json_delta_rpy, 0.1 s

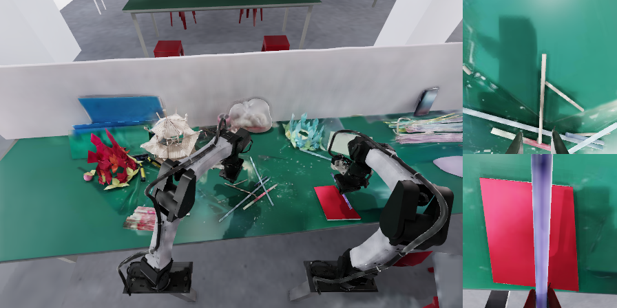R 283 -372 90, -1 -3 -100, 20 -98 3, 7. L 349 59 85, 3 -5 -100, 91 -42 5, 21. Camera -117 60 825, 63 1 -78, 0 -100 -1

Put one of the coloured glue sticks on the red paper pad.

{"right": {"position": {"x": -1.1, "y": 0.2, "z": -5.7}, "rotation": {"roll": 0.2, "pitch": 0.2, "yaw": 0.1}, "grip": 0.02}, "left": {"position": {"x": 0.8, "y": -2.8, "z": -4.3}, "rotation": {"roll": -0.2, "pitch": 0.3, "yaw": -0.1}, "grip": 0.23}}
